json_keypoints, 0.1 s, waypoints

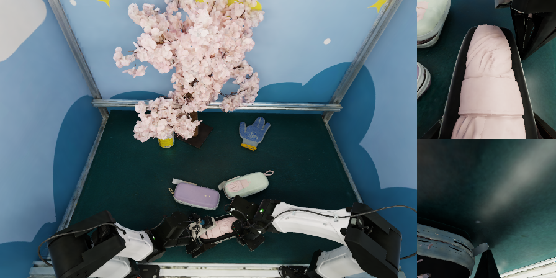R 116 -70 18, -5 21 -98, -82 -57 -8, 0. L 139 43 19, 26 -79 -55, -95 -32 0, 82. Camera -113 63 885, 62 -2 -79, 0 -100 2
{"right": {"points": [122.0, -94.4, 135.2, 124.0, -63.9, 18.7, 107.7, -75.3, 17.1]}, "left": {"points": [107.0, 137.8, 85.2, 90.3, 26.7, 19.0, 186.7, 58.8, 18.9]}}

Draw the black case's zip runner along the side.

{"right": {"points": [128.1, -108.6, 134.4, 129.6, -82.9, 16.8, 114.0, -95.3, 15.5]}, "left": {"points": [106.0, 138.3, 85.0, 92.4, 28.7, 19.3, 180.1, 57.0, 18.5]}}
